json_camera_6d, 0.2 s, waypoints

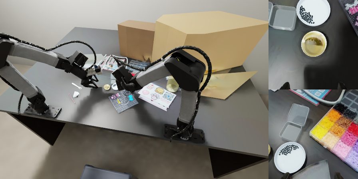R -70 -49 837, -24 -15 96, 94 -29 19, 52. L -246 -38 864, 59 49 64, 13 73 -67, 58. Camera 672, 0 -66 -75
{"right": {"position": [-0.070, -0.049, 0.837], "rotation": [-0.253, -0.944, -0.212, 0.938, -0.293, 0.185], "gripper": 0.052}, "left": {"position": [-0.246, -0.038, 0.864], "rotation": [0.795, -0.481, -0.369, 0.127, 0.727, -0.675], "gripper": 0.058}}

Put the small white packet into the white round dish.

{"right": {"position": [-0.096, -0.051, 0.830], "rotation": [-0.220, -0.933, -0.284, 0.921, -0.295, 0.255], "gripper": 0.047}, "left": {"position": [-0.225, -0.050, 0.858], "rotation": [0.714, -0.542, -0.442, 0.151, 0.736, -0.660], "gripper": 0.058}}
